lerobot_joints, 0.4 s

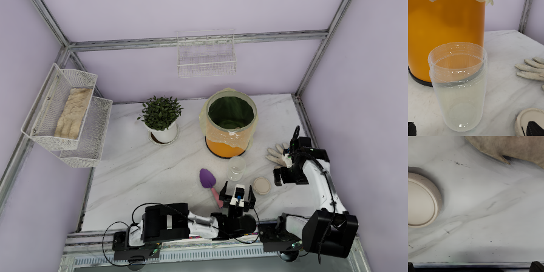R joints -12 71 54 -73 0 -12, 181 -340 108, -2 0 -100, 0 -100 0, 95. L joints -88 119 59 32 -72 -27, 172 -127 109, 96 -25 -15, -25 -97 1, 95. Camera -90 11 983, 51 -1 -86, -5 -100 -2
{"right_j1.pos": -11.8, "right_j2.pos": 71.0, "right_j3.pos": 53.9, "right_j4.pos": -73.4, "right_j5.pos": -0.1, "right_j6.pos": -11.7, "right_grip.pos": 100, "left_j1.pos": -88.2, "left_j2.pos": 119.4, "left_j3.pos": 59.2, "left_j4.pos": 32.3, "left_j5.pos": -71.9, "left_j6.pos": -27.0, "left_grip.pos": 99}

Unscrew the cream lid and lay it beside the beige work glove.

{"right_j1.pos": -11.8, "right_j2.pos": 71.0, "right_j3.pos": 53.9, "right_j4.pos": -73.4, "right_j5.pos": -0.1, "right_j6.pos": -11.7, "right_grip.pos": 100, "left_j1.pos": -88.0, "left_j2.pos": 118.5, "left_j3.pos": 59.0, "left_j4.pos": 31.2, "left_j5.pos": -71.2, "left_j6.pos": -27.1, "left_grip.pos": 100}
